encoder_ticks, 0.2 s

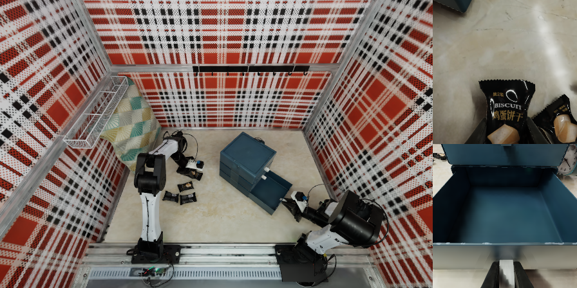R joints -42 90 20 -24 -68 -95, 219 -293 38, 62 69 -37, 75 -66 1, 13. L joints -7 128 97 -68 29 104, 379 177 34, -18 -47 -86, -95 32 3, 34. Camera -120 49 895, 64 0 -77, 0 -100 0
1569,3070,2274,1777,1274,970,13,1968,3508,3154,1279,2378,3227,34

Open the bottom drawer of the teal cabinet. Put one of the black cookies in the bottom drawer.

1564,3068,2278,1745,1282,960,0,1959,3455,3179,1220,2380,3218,32
